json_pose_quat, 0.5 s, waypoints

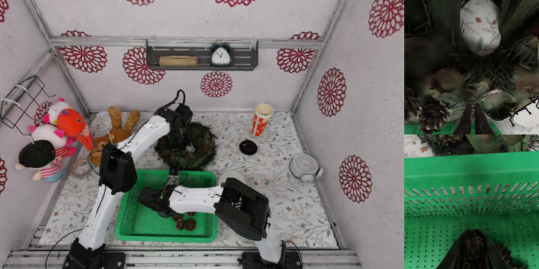R 240 44 53, 62 -3 -78, -9 -100 -3, 33. L 420 22 91, 8 -16 -98, 15 -98 17, 3. Camera -140 -56 873, 65 -1 -76, 0 -100 1
{"right": {"position": [0.240, 0.044, 0.053], "rotation": [0.002, 0.943, -0.046, 0.330], "gripper": 0.033}, "left": {"position": [0.420, 0.022, 0.091], "rotation": [0.082, 0.993, 0.076, 0.034], "gripper": 0.003}}

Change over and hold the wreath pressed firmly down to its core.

{"right": {"position": [0.245, 0.031, 0.081], "rotation": [0.023, 0.940, -0.050, 0.338], "gripper": 0.055}, "left": {"position": [0.408, 0.047, 0.146], "rotation": [0.138, 0.943, 0.302, 0.008], "gripper": 0.028}}
